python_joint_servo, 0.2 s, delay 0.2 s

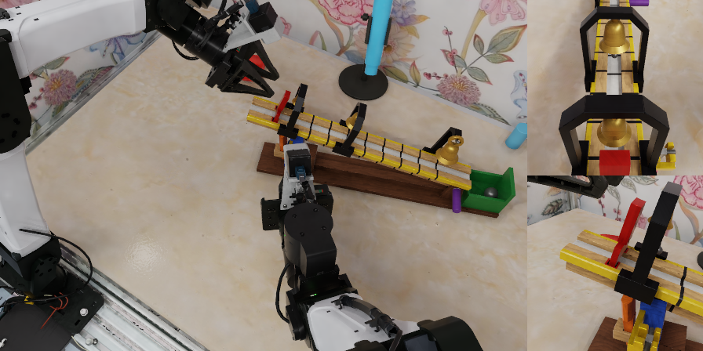R joints 50 101 39 55 11 1, 333 36 152, 78 62 -13, 62 -78 1, 0. L joints -5 106 92 -44 50 50, 428 135 213, 27 -78 -56, -94 -33 1, 39. Camera -7 -140 714, 46 30 -83, 54 -84 -1
right.servo_j([0.872, 1.763, 0.676, 0.955, 0.189, 0.019])
right.gripper.move(0.000)
left.servo_j([-0.094, 1.848, 1.613, -0.776, 0.865, 0.868])
left.gripper.move(0.039)

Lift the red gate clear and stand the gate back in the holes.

left.servo_j([-0.088, 1.817, 1.606, -0.779, 0.876, 0.867])
left.gripper.move(0.040)
